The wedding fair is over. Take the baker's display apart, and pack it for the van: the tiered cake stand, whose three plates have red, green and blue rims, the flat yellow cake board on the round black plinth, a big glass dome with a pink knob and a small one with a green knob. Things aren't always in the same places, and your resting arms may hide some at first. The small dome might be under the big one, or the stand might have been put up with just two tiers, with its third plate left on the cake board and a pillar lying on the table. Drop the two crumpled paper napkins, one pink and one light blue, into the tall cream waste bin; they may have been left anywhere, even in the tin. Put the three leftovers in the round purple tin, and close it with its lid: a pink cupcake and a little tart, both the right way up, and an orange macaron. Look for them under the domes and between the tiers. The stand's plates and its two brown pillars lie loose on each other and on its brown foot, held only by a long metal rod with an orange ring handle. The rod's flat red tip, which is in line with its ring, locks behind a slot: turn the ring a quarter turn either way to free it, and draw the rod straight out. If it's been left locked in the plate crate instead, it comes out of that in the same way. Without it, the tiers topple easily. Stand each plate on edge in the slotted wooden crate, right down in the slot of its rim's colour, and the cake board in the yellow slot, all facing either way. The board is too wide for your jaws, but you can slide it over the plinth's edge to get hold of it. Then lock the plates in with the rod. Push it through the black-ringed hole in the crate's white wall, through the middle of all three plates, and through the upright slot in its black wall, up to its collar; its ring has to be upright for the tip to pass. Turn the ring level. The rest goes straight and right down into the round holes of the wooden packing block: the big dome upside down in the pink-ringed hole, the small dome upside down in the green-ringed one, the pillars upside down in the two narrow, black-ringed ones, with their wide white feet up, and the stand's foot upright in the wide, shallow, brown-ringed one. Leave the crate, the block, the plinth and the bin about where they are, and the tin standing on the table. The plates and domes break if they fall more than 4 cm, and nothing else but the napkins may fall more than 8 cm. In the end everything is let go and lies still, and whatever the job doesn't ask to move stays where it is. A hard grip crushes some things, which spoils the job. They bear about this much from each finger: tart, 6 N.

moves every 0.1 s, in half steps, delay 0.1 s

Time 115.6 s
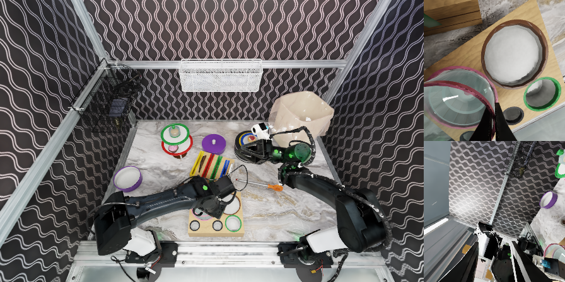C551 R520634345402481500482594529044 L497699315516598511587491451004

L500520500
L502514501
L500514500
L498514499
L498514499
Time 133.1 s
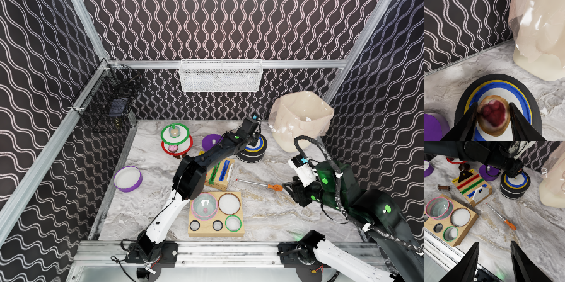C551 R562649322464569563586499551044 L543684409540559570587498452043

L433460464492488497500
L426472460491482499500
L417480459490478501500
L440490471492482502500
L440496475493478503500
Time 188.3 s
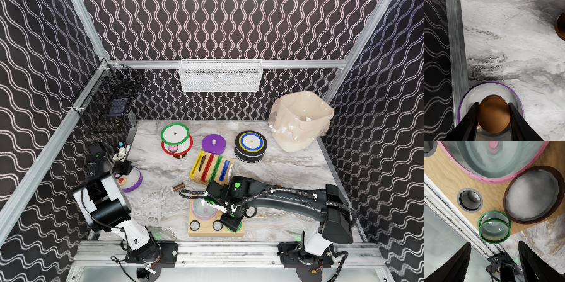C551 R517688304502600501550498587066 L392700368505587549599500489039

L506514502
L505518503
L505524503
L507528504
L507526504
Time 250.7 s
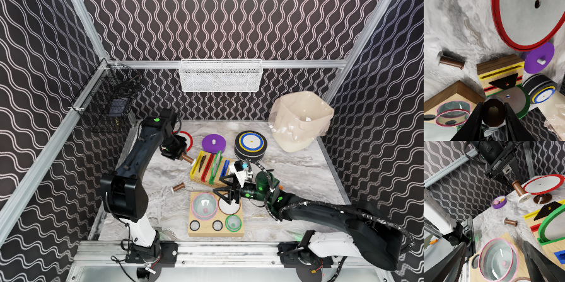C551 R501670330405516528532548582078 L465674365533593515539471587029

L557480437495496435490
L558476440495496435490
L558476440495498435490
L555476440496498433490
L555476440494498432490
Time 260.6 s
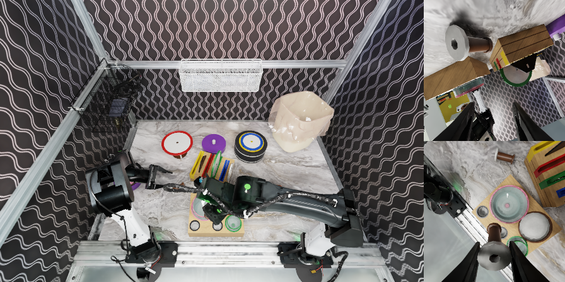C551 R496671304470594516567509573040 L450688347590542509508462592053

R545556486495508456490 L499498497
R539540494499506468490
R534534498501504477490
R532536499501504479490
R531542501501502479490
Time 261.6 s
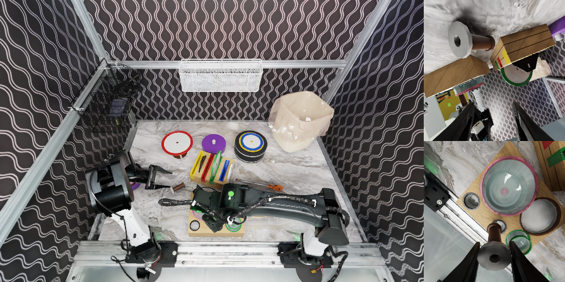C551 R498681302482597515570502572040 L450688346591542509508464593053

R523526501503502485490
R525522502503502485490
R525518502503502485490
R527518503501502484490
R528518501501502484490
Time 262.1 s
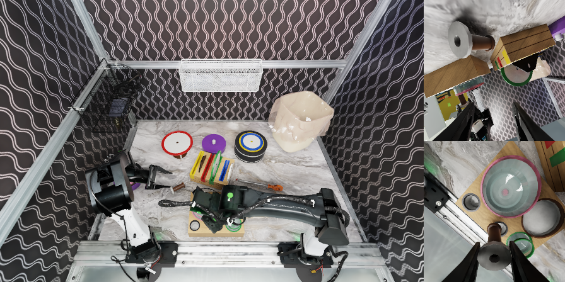C551 R498682302482597515570502571040 L450688346591542509508464593053

R528518501501502484490
R528518501501502484490
R523516501500500486490
R517512499499500490490
R510508499500500493490
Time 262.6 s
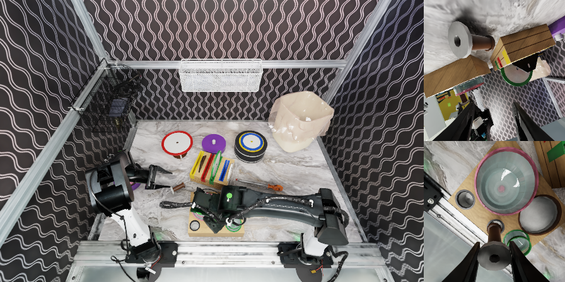C551 R500684302487598515570498571040 L450688346591542509508464593053

R504502500
hold
hold
R496496500
R496494500
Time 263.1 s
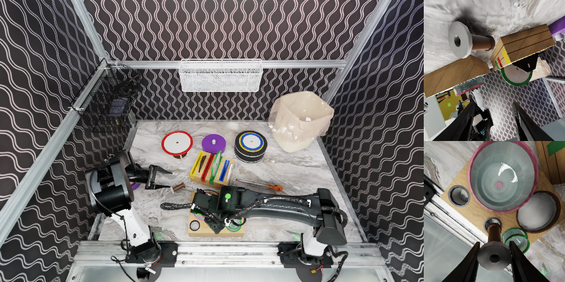C551 R502685302490598515570496571040 L450688346591542509508464593053

R496496500
R496496500
R496496500
R496496500
R496496500
R496500500
R494504501498500503490
R494506501
R493510500495500504490
R494510501
R497512501
R498512499
R499512497
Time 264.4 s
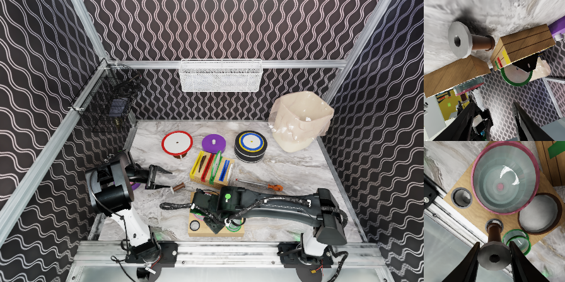C551 R500685302488598516570497571040 L450688346591542509508464593053

R502512497
R502512497
R502510497
R501506498
hold
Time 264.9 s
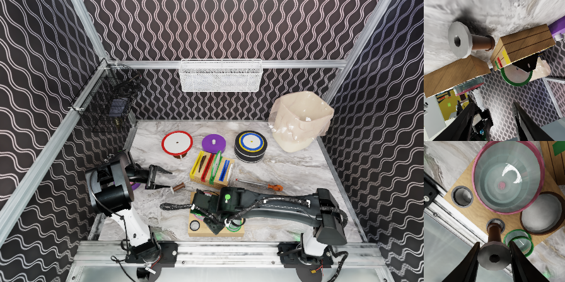C551 R500686301488598514570499571040 L450688346591542509508464593053

hold
R501508503
R501512503
R499516502
R499516502
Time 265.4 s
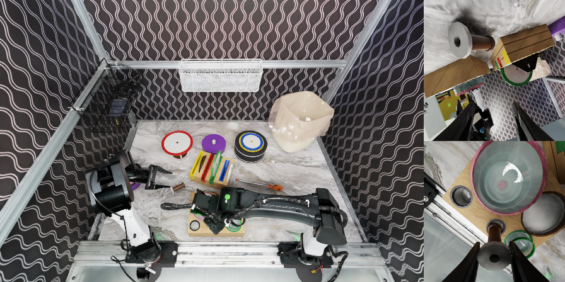C551 R501687301488598513570499571040 L450688346591542509508463593053

R497516501
R497518501
R497516498
R496508500
R496502500
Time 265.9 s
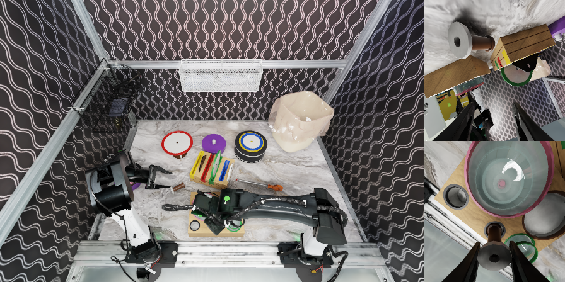C551 R501690301489598513571499571040 L450688346591542509508463593053

hold
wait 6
R497508498 L495500508508496503500
R498516499 L489502517514492504500
R497526501 L479500529528486508500
R497530501 L473496538540482509500
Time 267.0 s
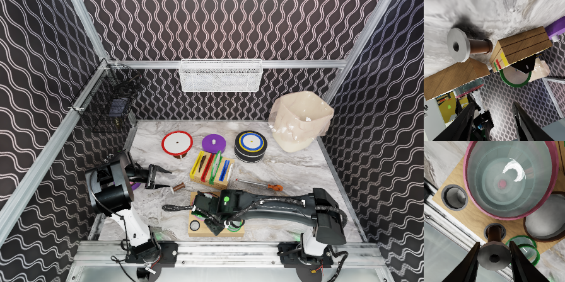C551 R501693301489598513570499571040 L448689348589543513507460591053

R497528501 L473490542548482510494
R498524499 L472488546553482510494
R498514499 L472488551557482511494
R498504499 L469488552558482509500
L469484556562482511500
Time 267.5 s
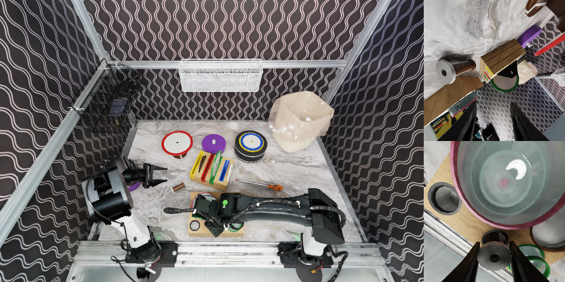C551 R501697301489598513570499571040 L443690355583543534501437578046

L468482558563482512500
R500498500500500500514 L468480560566484512495
R500498500500500500513 L464476563568484513495
R500484500500500500512 L462474566570486514494
R503472499 L464470567570486517500
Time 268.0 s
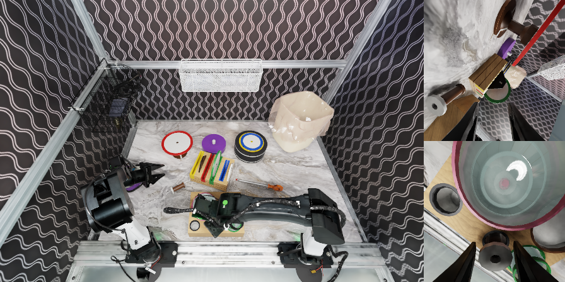C551 R500697302488598513570499571052 L438693363576535555496418558040

R503448499 L464466570574486519500
R504426500 L463466572574486519500
R505420503512504508500 L465474573572488518500
R511426505520508513500 L466478571574488519500
R518436509531514518500 L475478565569490518500
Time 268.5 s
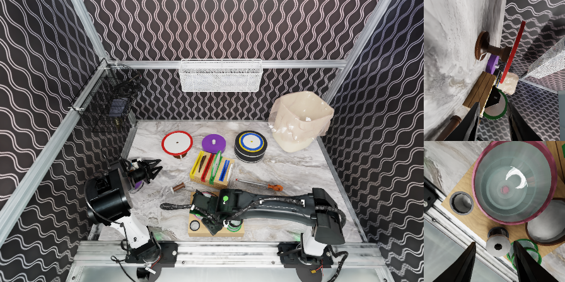C551 R498689302485598516571500571052 L432697374568522570496406534038

R516438513540518526500 L482476557564492520500
R512448518544520531500 L495468549555494519500
R503454525547522535500 L506460542546496518500
R495454530547524538500 L505446532539496518500
R489452531548526540500 L498448525532496516500
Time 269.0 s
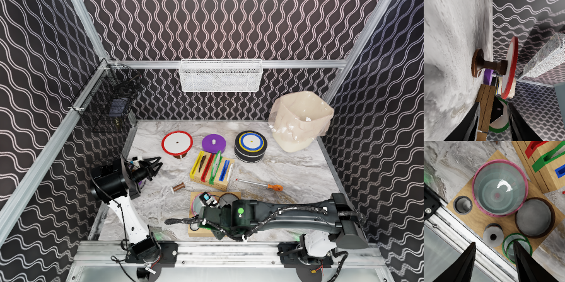C551 R501685302474589538575494566052 L432700381566511574497401517038

R489450531548526543500 L494458517526494515500
R491448532550526544500 L496466514523496512500
R491444532551526547500 L496468514521496511500
R491442532550526549500 L497470512520496510500
R492442531550526549500 L498474511518496509500
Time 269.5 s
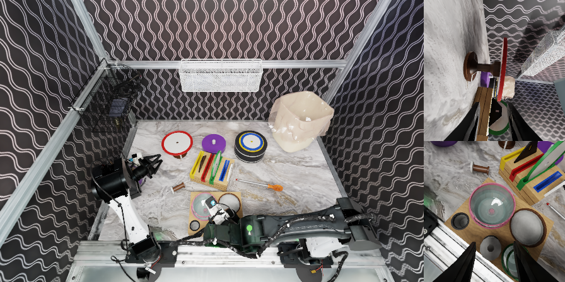C551 R500685304464570562581491558052 L431697382565508575499401512038

R492440531548526550500 L500480507513498509500
R494438527550526551500 L500486504510498507500
R495436526550526551500 L499490502507500504500
R496436521538522544500 L500492500
R496440517526516533500 L500496500
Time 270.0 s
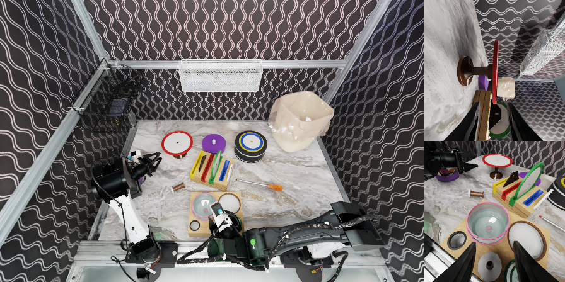C551 R499684307458544579587495549052 L431695383564506577502400506038

R499448513516512522500
R503462509512510515500
R507470507510508511500
R508474505509508508500
R508478505506506506500
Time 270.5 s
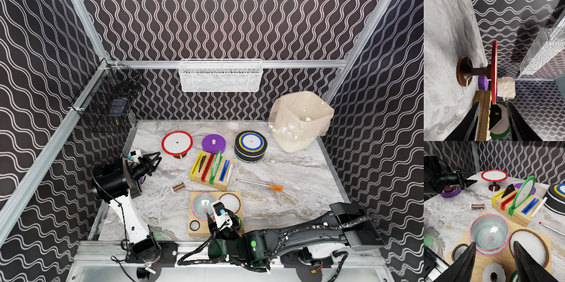C551 R498679308458536583589500545052 L431695383564506577503400505038

R508484503504504505500
R505488503
R502494501
hold
hold
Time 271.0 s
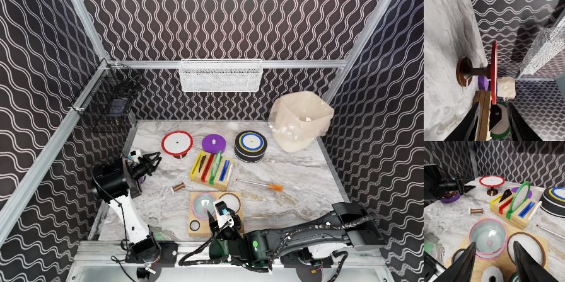C551 R498677309459533585590501543052 L431695383564506577503400505038

hold
L511500509
L523502520
L531504529
L527508532
L517512530495494497500
L509518527493492496500
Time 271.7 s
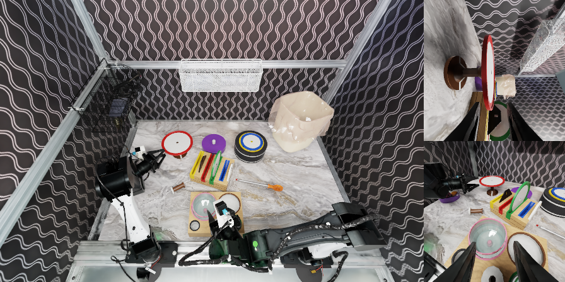C551 R498677309459533585590501543052 L437693387567505574505400502038

L506520523492492495500
L508520522492494495500
L506518520492494495500
L506518520492494495500
L507520519492494495500
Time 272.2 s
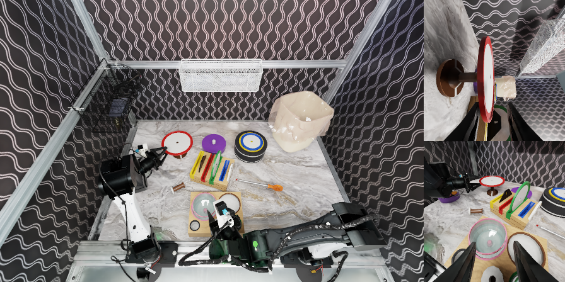C551 R498677309459533585590501543052 L439693391566504575505400501038

L503522514492494495500
L499522509492494495500
L497520505492494495500
L497516505493496496500
L497516505493496496500
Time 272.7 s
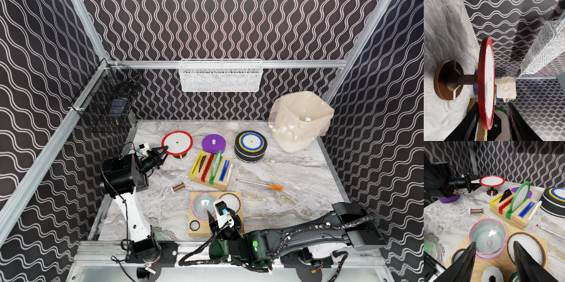C551 R498677309459533585590501543052 L440693392566505575504400502038

L497516505492496497500
L498514503494496498500
L499510502
L502508501
L500506500
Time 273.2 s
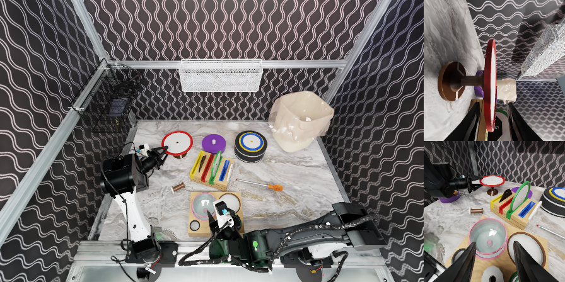C551 R498677308459533585590501544052 L439695392564506576503400505038

hold
hold
hold
hold
hold
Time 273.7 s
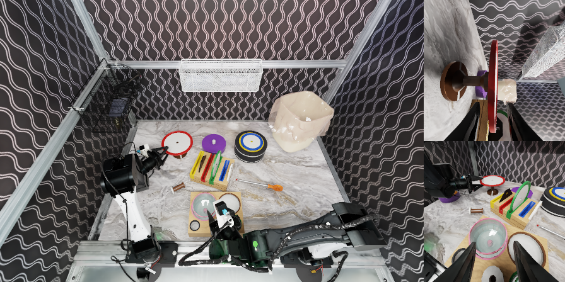C551 R498677308459534585590501544052 L439695393564506577503400506038

L501498498500500500476
L501498498500500500476
L500498500500500500488
hold
hold
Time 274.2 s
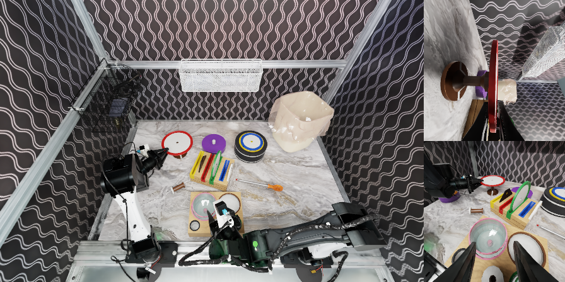C551 R498677308459534585590501544052 L439696393564507577503400506014

hold
L500498500503500499486
L500498500503500499486
L500498500503500499495
L500498500502500501495
L500498500502500501495
L501492503504500500495
L500486507
L500480512507500500495
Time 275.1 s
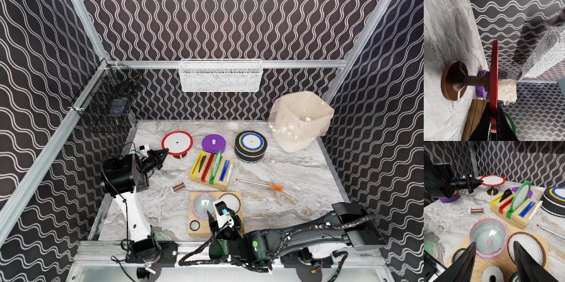C551 R498677308459534585590501544052 L439696393564507577502400507006

L501474517509500501495
L501462513506500502495
L501454506
L501444498507500500495
L500428496517500499495
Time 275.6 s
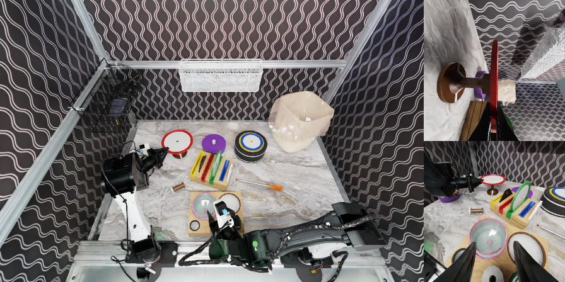C551 R498677308459534585590501544052 L439693394564506577502400506006

L504420493526500500495
L508418491534498503495
L520406491538496511495
L533396490540496516495
L544386490536494526495
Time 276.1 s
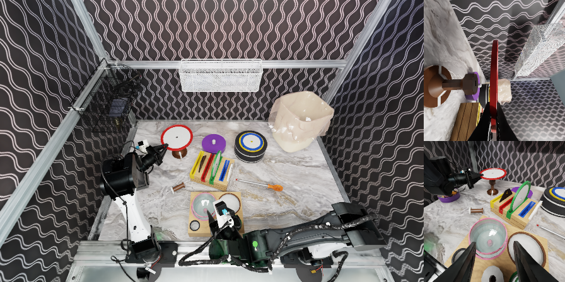C551 R498677308459534585590501544052 L442684393564498577502400495006

L547388490533492533495
L547404485523490541495
L547426485511488545495
L548448481501486550495
L547460478494486553495
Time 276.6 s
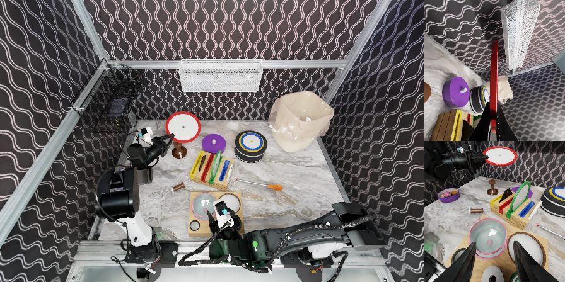C551 R498677308459534585590501544052 L454663390564499577525406478006

L544466476492488557495
L539464473493488559495
L535468468492490561495
L531472463492492561495
L525476461492496557495
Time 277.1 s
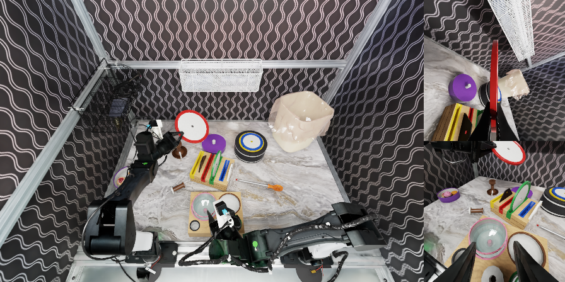C551 R498677308459534585590501544052 L465655385558521579555418482006

L519478460493498555495
L514478459494498551495
L513472458496500547495
L512468460498502544495
L509464460499502542495
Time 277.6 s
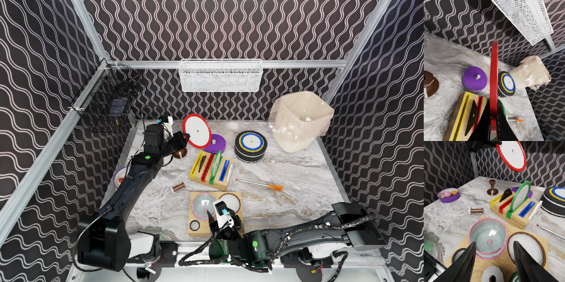C551 R498677308459534585590501544052 L471654379550543575576436485006

L506464461500504540495
L506464461501504539495
L503466462501504536495
L505468463501504536495
L504470464499506535495
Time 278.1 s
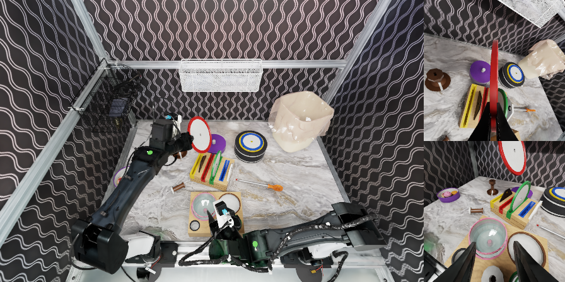C551 R498677308459534585590501544052 L475651373543555571587454483006

L504472467499506535495
L504480472496506536495
L504488472493506536495
L503494473492508535495
L501494472492508535495
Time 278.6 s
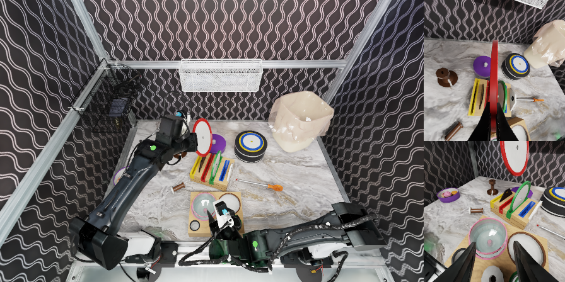C551 R498677308459534585590501544052 L479648368536565567593471478006

L502496475490508534495
L505496474490508534495
L504502479488508533495
L502506478486508534495
L504514483484508532495
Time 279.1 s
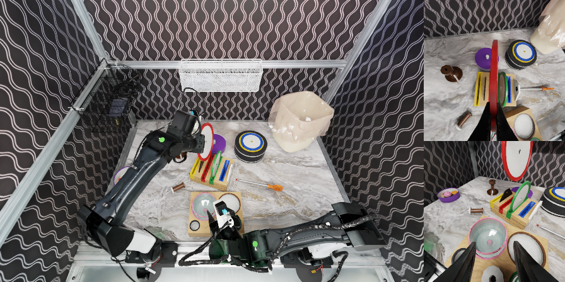C551 R498677308459534585590501544052 L483648365528576559595486473006

L504516486483506530495
L499514487488504523495
L495512490489502517495
L491506492491500513495
L496502495493500510495
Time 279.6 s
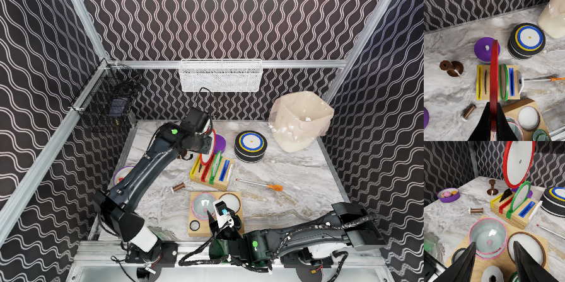C551 R498677308459534585590501544052 L486652365521584551595495471006

L498504496493502510495
L499506494492502509495
L499506494492502509495
L499502494495500508495
L495496492497500505495
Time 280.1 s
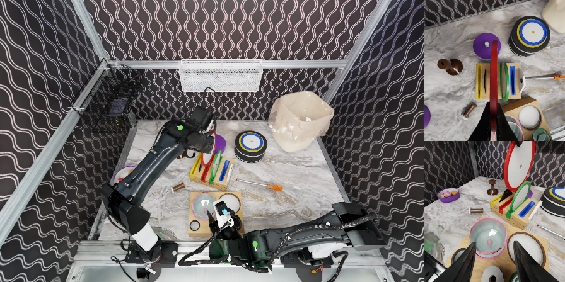C551 R498677308459534585590501544052 L488655366518587547595496470006

L492492490
L489490491
L489490491
L489488491
L490488493
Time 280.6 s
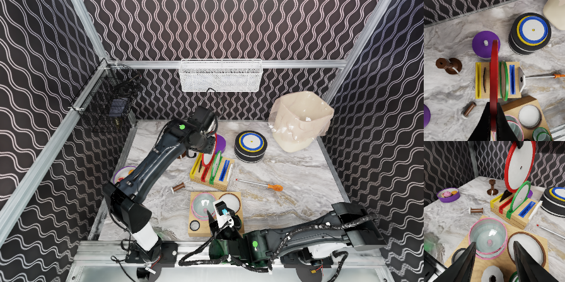C551 R498677308459534585590501544052 L488655365517587546595497470006

L492490495
L493494496
L495496497
L497496498
L498496499
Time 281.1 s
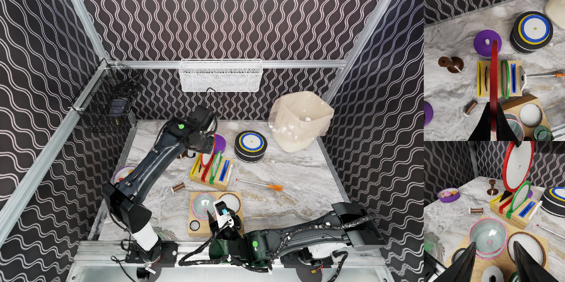C551 R498677308459534585590501544052 L487655365516588546595498470006

L498494499
L498494499
L500496500
L500496500
hold
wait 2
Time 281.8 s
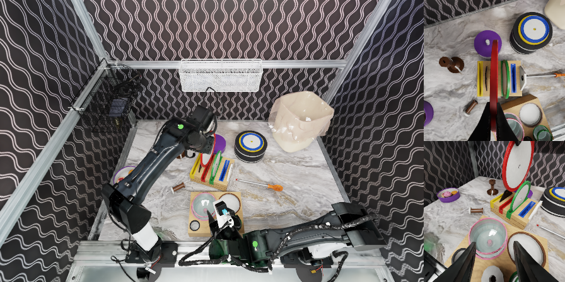C551 R498677308459534585590501544052 L487654364516587546595498470006

hold
L500512500501498506495
L497522501504494512495
L497538501502494511495
L499548502502494508495
L498542506502494504495
L503532509
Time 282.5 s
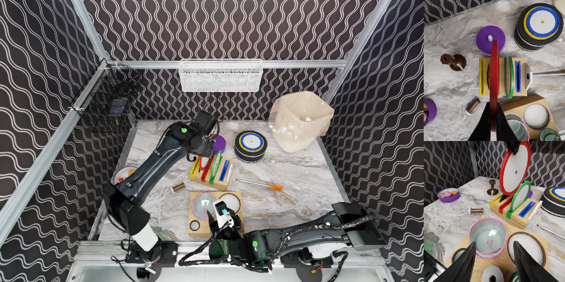C551 R498677308459534585590501544052 L485660363510588546596504471006

L506524509505498496495
L506520509505498496495
L506520506
L506520506
L506518506
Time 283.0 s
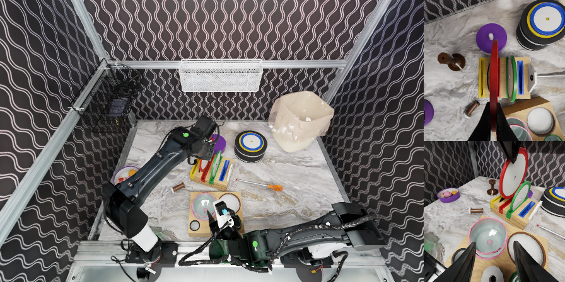C551 R498677308459534585590501544052 L486664364510587547596504472006

L504520505
L504520505
L503518502
L503514502
L504508505
